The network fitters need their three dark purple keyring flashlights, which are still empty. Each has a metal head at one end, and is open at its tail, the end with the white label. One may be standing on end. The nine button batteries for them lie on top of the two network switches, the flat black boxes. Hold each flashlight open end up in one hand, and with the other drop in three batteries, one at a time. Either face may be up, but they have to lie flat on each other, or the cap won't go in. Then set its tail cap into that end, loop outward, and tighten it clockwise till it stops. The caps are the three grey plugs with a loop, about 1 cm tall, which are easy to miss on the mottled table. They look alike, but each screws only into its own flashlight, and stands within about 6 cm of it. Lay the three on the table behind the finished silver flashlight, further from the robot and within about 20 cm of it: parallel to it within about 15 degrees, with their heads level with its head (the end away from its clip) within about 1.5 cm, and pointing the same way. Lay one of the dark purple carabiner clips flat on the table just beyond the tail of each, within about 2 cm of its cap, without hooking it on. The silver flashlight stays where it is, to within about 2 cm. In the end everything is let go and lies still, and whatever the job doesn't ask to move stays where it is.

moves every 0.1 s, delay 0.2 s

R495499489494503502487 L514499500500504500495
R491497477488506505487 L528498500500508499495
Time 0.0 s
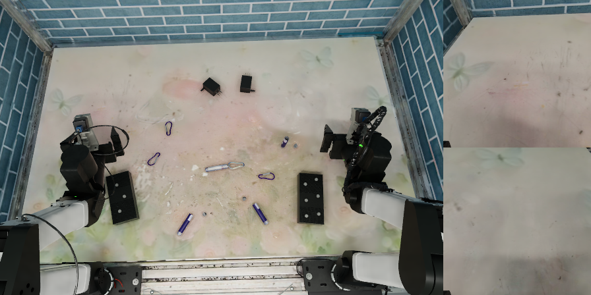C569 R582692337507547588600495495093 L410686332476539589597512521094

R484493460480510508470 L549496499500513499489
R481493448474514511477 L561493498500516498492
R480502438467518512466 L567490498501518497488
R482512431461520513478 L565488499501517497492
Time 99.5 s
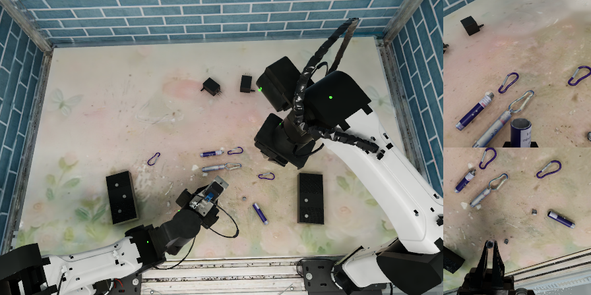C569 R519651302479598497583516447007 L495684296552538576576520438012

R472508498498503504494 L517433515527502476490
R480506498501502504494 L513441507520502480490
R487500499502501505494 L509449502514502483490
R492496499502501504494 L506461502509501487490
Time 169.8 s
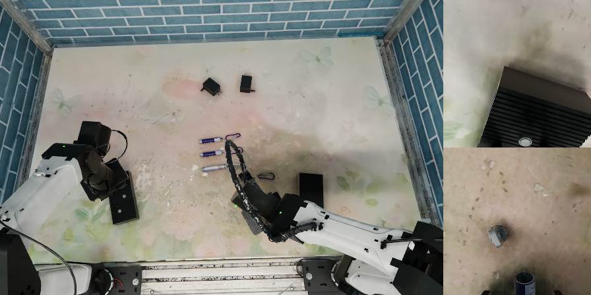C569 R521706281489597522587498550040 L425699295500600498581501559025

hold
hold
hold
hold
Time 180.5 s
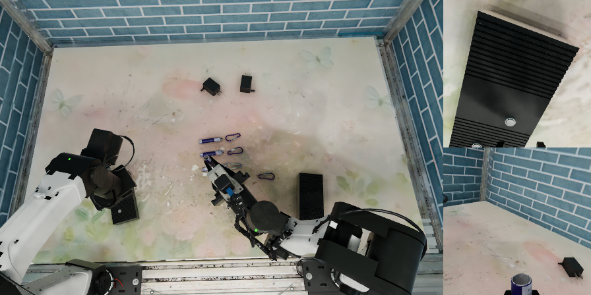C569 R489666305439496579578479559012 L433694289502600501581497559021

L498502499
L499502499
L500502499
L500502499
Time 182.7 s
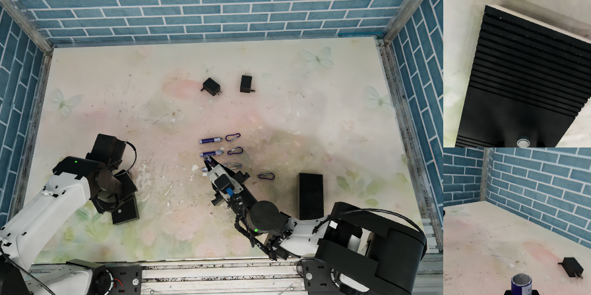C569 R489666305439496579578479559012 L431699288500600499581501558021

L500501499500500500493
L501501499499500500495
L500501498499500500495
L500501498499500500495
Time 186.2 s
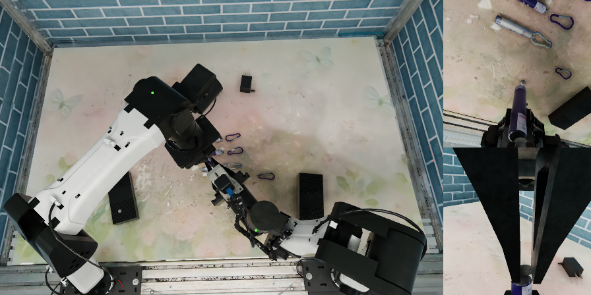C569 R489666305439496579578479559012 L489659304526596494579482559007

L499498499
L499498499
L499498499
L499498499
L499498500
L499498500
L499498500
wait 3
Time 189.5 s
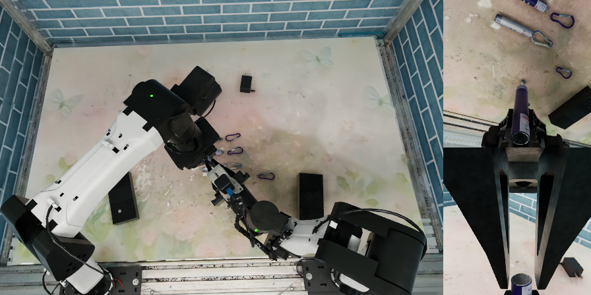C569 R489666305439496579578479559012 L489660303526596494579482559015

L494494498
L488488497
L470489489500500503500
L453491482501500504500
L439496475501500506500
L436498474501501507500
L437504476502501508505
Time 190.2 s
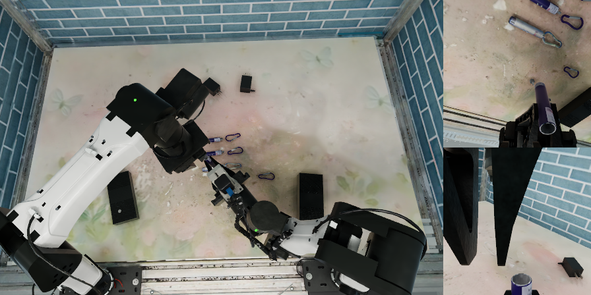C569 R489666305439496579578479559012 L481658300526596495578482560015

L439511478501502509505
L441521478501502510500
L443527480501503510500
L450537483502503510500
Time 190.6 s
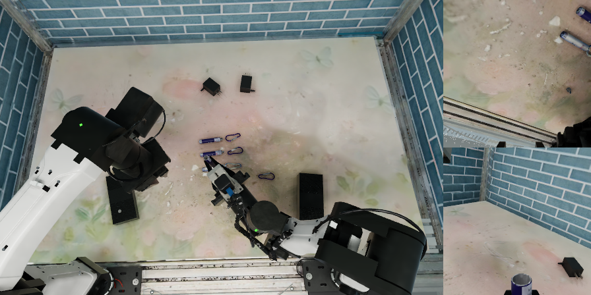C569 R489666305439496579578479559012 L462659291520598497578486561019

L455542488503503509500
L462548493504504508500
L465550496504503508500
L467551498505503507500
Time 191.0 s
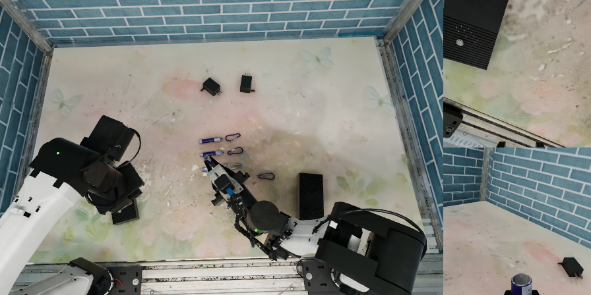C569 R489666305439496579578479559012 L445672282512599495579494561019

L468550500506503507500
L472543502506503507500
L476536504506503506500
L485521508505503505500
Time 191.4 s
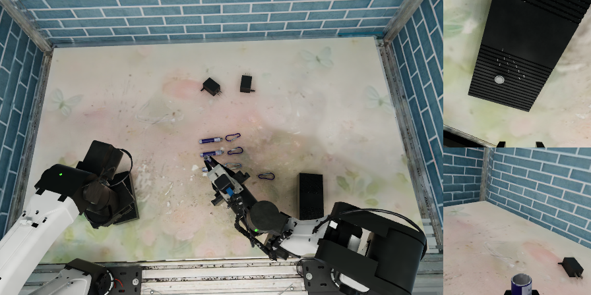C569 R489666305439496579578479559012 L435689277505600495579499561019

L490509509505503503500
L495501509504502502500
L495501506502501502500
L495501502
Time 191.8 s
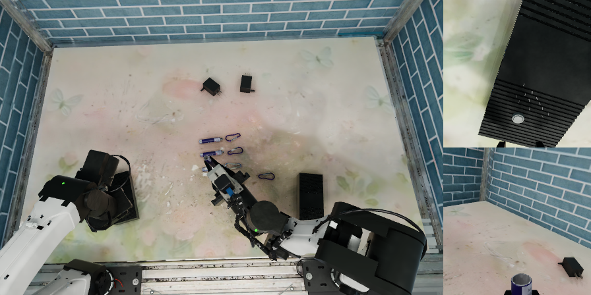C569 R489666305439496579578479559012 L431696277503600499581499559019

L495502501499500503500
L496502500
L497501500
hold
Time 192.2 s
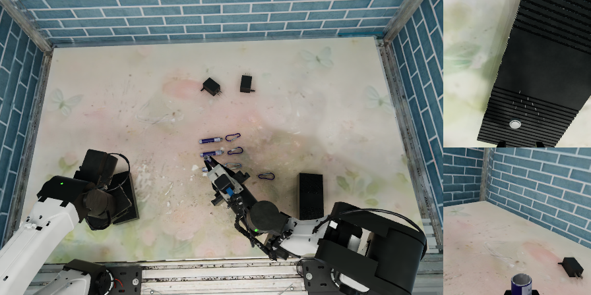C569 R489666305439496579578479559012 L430696278502600501581498559019

hold
hold
hold
hold
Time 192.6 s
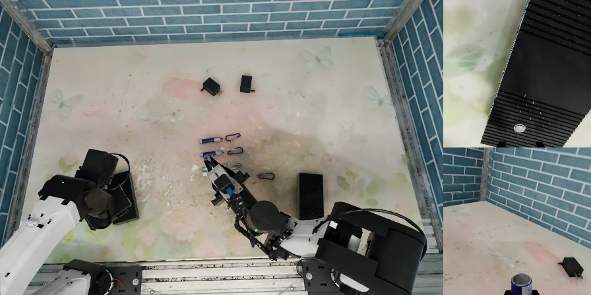C569 R489666305439496579578479559012 L430696278500600499581500559019

hold
L500502500
L500505500
L500508500
L500510500
L500513499
L499511499
L500508499
L500505500
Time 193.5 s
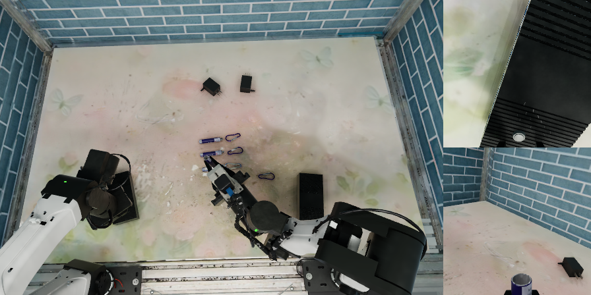C569 R489666305439496579578479559012 L430698279500600499581500559019

L500504498
L500504498
L500504497
L500503498
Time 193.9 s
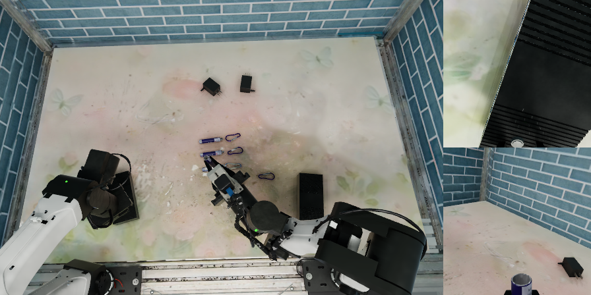C569 R489666305439496579578479559012 L430699279500600500581500559019

L500502499
hold
hold
L500501499500501500481
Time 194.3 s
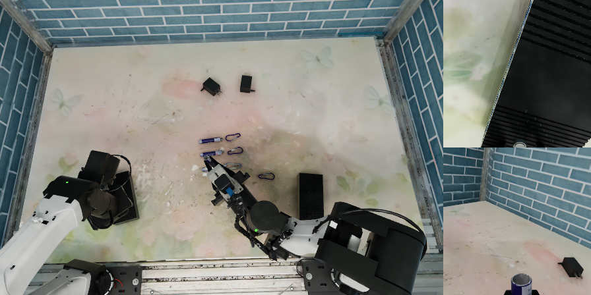C569 R489666305439496579578479559012 L430699279500600499581500559019

L500501499500501500481
L500501499500500500494
L500501499500500500495
L500501499500500500495
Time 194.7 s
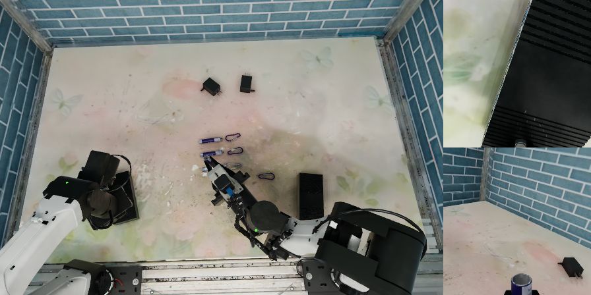C569 R489666305439496579578479559012 L430699279500600500581500558007

L500501498500500500495
L501492499
L502484500
L510465504499500498495
L518447509499500496495
L525435511500499494495
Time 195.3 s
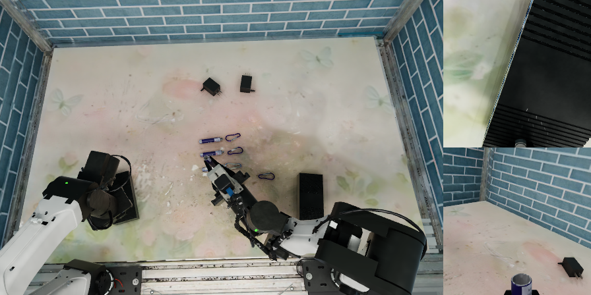C569 R489666305439496579578479559012 L430698279500600499581500558007

L528435505497499493495
L528438498494498493495
L528439496492498493495
L529439497492497493495
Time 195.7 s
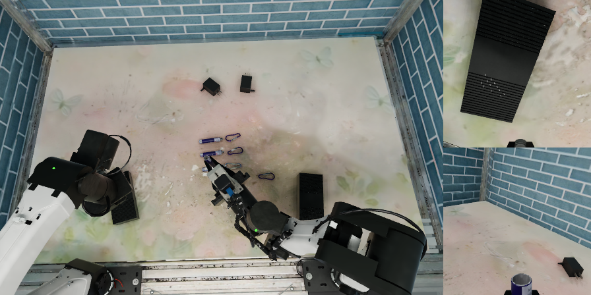C569 R489666305439496579578479559012 L437680286505600505582493556007

L530439497492497493495
L536445500495498491495
L542451502498498489495
L550464506497498489495
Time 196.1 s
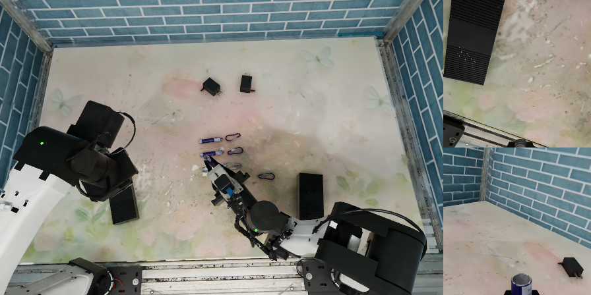C569 R489666305439496579578479559012 L446661291512599504582488556007

L556474511495498490495
L561487516493497492495
L562495518492497493495
L562499518493496493495
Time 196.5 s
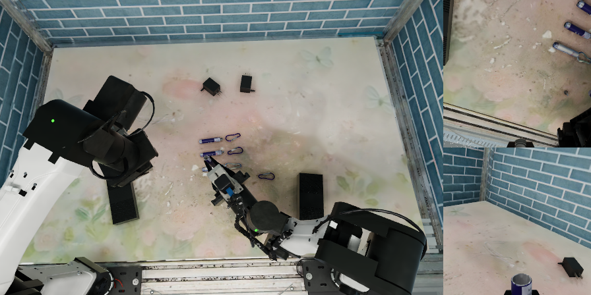C569 R489666305439496579578479559012 L461651296520598503582482555007

L562499518493496493495
L550504510495497494495
L538510503496497495495
L523512495497497497495
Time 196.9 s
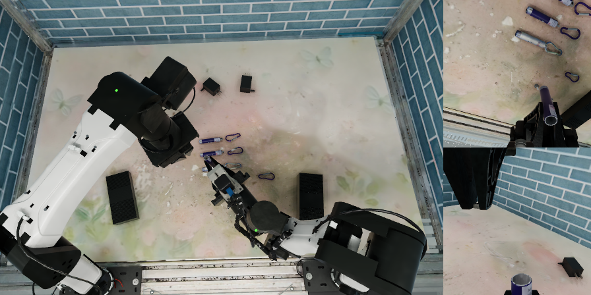C569 R489666305439496579578479559012 L480653305523597498581482556007

L517511494498497497495
L513507496499498497495
L510501497500499496495
L508495499500499496495
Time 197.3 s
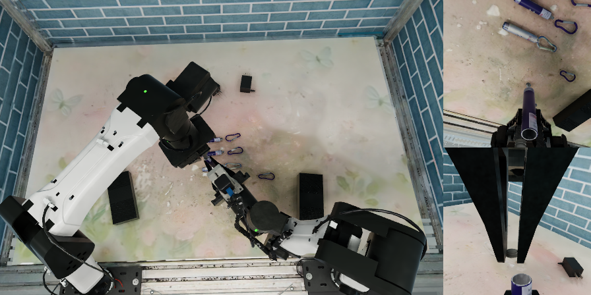C569 R489666305439496579578479559012 L486659304523597495580484558007

L507493498500499496495
L506492497499499497495
L506492496499499497495
L506493496
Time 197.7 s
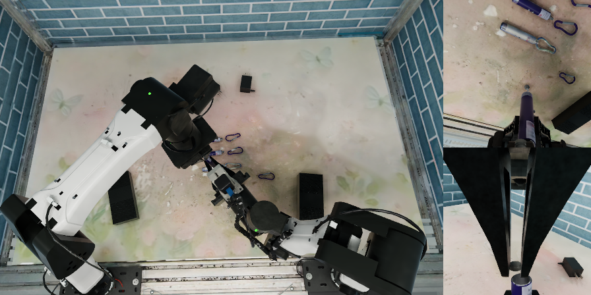C569 R489666305439496579578479559012 L487660304524597495579483559007

L505493498
L503494499
L501496500
hold
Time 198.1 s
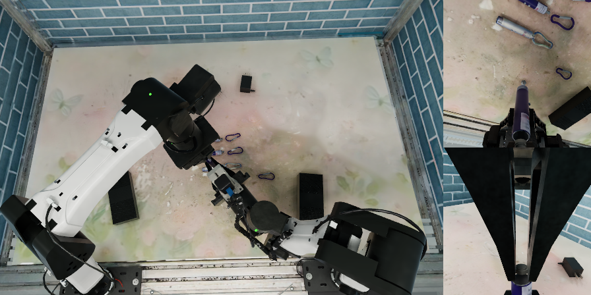C569 R489666305439496579578479559012 L489659304527596495578481559007

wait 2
L499503500
L500506499
L500506499
L499506499
L499505499
L499504499
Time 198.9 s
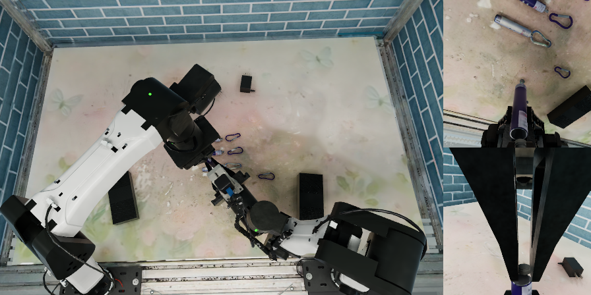C569 R489666305439496579578479559012 L489659304527596495578482559007

L499504499
L499503499
L499502499
hold
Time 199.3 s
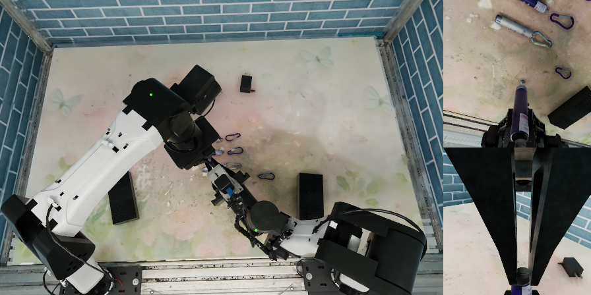C569 R489666305439496579578479559012 L489660304526596494578482559007

hold
hold
hold
hold
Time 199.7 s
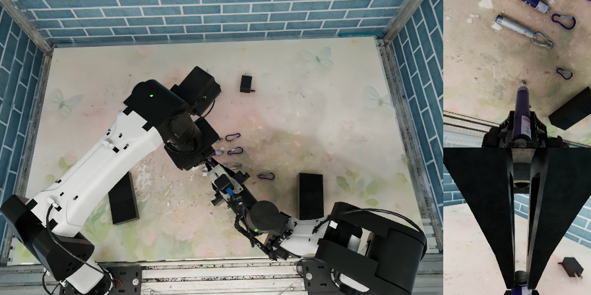C569 R489666305439496579578479559012 L489660304526596494578482559007

hold
hold
L500500500500500500514
L500500500500500500509
L500500500500500500506
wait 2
